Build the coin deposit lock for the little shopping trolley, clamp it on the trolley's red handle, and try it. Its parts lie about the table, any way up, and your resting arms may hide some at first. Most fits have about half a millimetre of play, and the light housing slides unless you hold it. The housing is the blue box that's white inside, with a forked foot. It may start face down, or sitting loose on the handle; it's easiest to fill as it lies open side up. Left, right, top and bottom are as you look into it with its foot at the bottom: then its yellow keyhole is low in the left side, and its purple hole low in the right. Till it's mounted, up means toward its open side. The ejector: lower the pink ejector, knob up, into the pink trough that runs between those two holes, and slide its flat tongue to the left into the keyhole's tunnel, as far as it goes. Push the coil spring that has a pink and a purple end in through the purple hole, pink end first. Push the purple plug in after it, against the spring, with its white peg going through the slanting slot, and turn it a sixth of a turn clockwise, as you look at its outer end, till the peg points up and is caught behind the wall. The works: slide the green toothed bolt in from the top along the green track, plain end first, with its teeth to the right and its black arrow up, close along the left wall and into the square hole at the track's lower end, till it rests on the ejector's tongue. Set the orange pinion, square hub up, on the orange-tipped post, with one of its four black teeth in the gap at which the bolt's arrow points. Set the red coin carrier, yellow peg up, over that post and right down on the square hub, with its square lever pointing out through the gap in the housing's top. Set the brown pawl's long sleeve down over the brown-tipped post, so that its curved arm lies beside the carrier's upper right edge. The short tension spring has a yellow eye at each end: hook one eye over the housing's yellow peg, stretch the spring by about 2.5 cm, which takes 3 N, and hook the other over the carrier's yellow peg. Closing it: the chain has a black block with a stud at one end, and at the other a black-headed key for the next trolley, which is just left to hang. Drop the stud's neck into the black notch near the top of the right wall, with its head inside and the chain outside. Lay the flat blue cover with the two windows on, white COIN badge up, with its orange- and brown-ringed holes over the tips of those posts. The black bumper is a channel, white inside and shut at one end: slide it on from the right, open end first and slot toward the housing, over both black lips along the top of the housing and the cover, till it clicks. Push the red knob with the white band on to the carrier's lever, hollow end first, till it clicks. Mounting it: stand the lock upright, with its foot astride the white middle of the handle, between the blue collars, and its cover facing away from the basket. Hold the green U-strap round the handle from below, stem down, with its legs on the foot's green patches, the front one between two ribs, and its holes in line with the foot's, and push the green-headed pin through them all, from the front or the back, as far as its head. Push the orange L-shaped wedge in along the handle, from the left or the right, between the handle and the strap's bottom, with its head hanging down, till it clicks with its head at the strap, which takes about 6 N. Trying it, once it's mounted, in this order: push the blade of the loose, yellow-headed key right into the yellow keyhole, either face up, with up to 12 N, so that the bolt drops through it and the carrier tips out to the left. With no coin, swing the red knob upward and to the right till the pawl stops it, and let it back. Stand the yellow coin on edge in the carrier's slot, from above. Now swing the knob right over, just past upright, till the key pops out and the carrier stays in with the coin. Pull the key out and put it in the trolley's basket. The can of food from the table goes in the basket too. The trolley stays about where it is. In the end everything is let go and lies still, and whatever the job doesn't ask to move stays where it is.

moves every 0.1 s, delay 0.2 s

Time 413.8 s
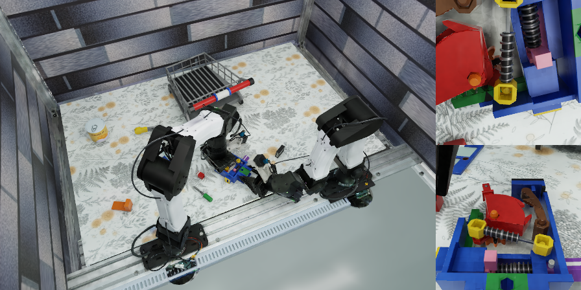C554 R520731388423532555559500581048 L499724385504600497562495422015

L518483517509500490500
L515488513506500492500
L511494507503500494500
L506499503501500497500
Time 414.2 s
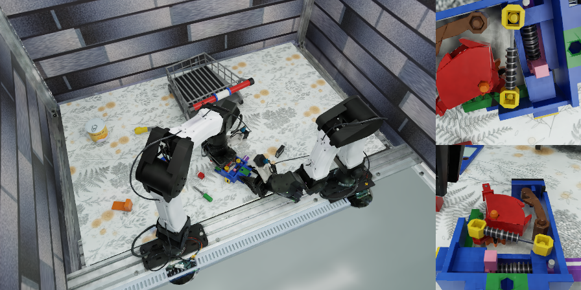C554 R520731388423532555559500581048 L501720389510599503562497422015

L503501500
hold
L499502499
L498502499
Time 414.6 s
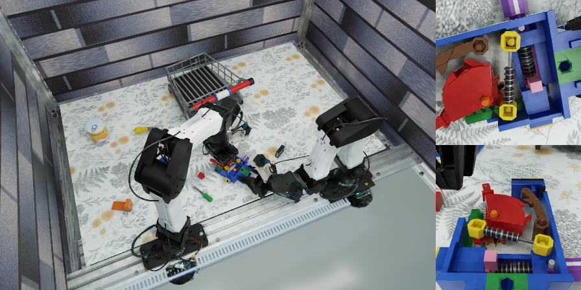C554 R520731388423532555559500581048 L503719390513599505562496422015

L499502499
L499502498
L499502499
L498502499
L498501499
L499501499
L499502498
L499501499
L499501499
L499501499
L499501499
L506505504499499502484
L511508508499499504484
L512508509499499504500
L514505512
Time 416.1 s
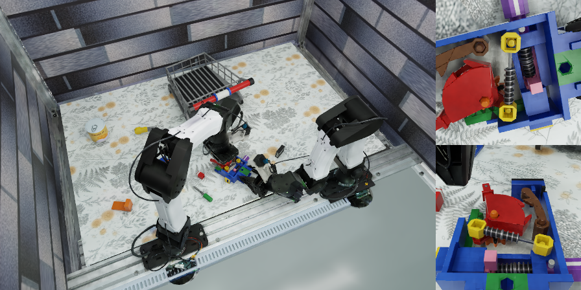C554 R520731388423532555559500581048 L504721390511599503563495422000

L513501512
L513501513502499501500
L513502512
L511501511
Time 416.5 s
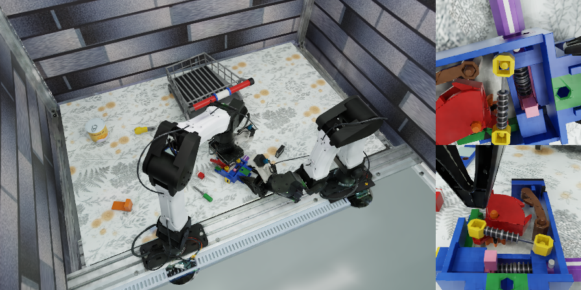C554 R520731388423532555559500581048 L507723391509600501563495422000

L508503509502500501500
L506504508
L505507506502501501500
L505506506
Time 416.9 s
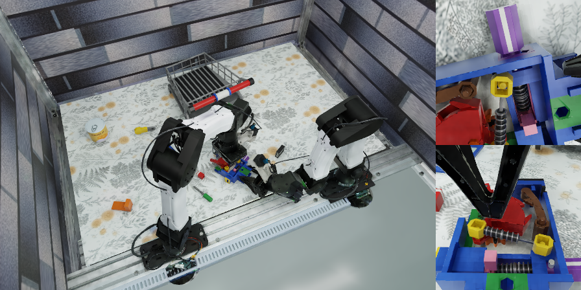C554 R520731388423532555559500581048 L509724393508600501563495423000

L504504505
L503504503
L502503503
L502503502
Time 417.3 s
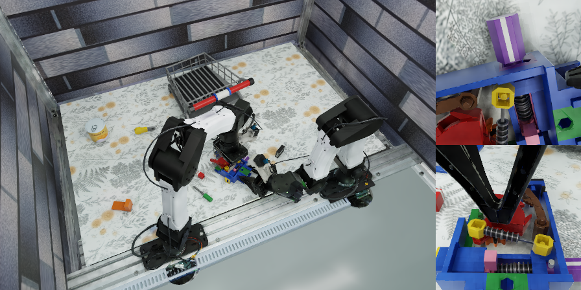C554 R520731388423532555559500581048 L510725393509600502563496422000

L501503502
L501502502
L501501501
L501500501
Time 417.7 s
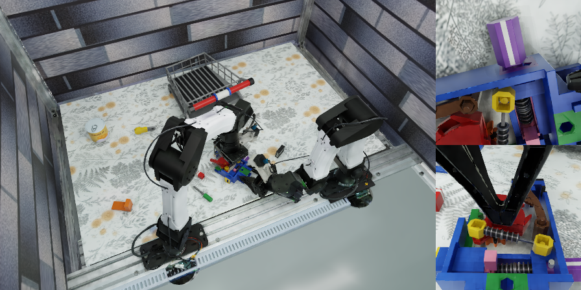C554 R520731388423532555559500581048 L510725394508600502562497422000

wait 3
L501502502
L501504503
L501506503
L500506502
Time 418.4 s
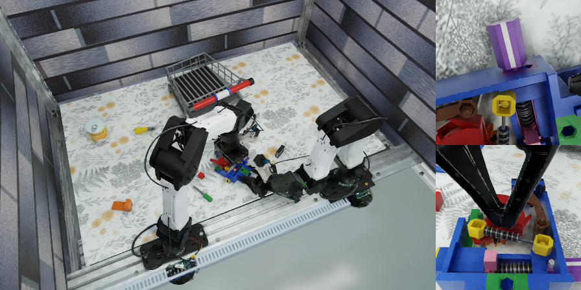C554 R520731388423532555559500581048 L510726394507600502562497422000

L499507500
L498509498
L497508497
L497506497
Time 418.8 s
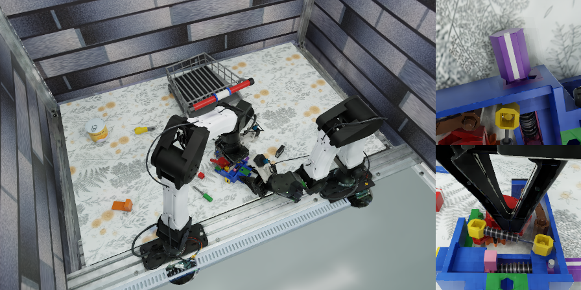C554 R520731388423532555559500581048 L511728395508600503562498422000

L498505497
L497504497
L497504497
L497504497
L497504497
L497503497
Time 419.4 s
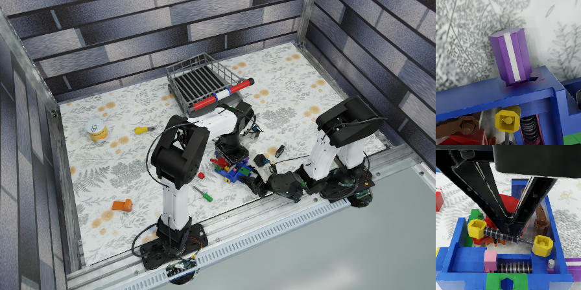C554 R520731388423532555559500581048 L511728395508600504562498422000

L497503496
L497503496
L497496496
L496488495497500502500
L493488493498500502500
L491488493
